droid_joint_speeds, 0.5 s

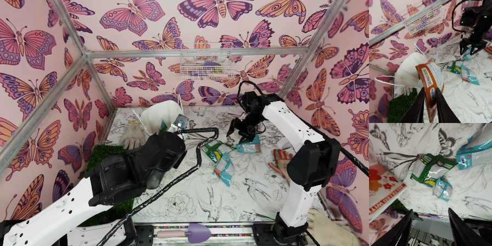R joints 13 114 107 -81 -19 35, 365 -166 171, -3 35 -94, -38 -87 -31, 66. L joints -62 66 84 -54 -39 -5, 230 101 384, 85 -25 -46, -42 -86 -30, 21. Camera -52 69 798, 64 0 -77, -1 -100 -1

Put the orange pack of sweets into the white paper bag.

[-0.16, 0.03, -0.07, 0.27, 0.18, -0.24, 0.30, 0.35, 0.32, 0.64, -0.37, 0.22, -0.14, 0.82]
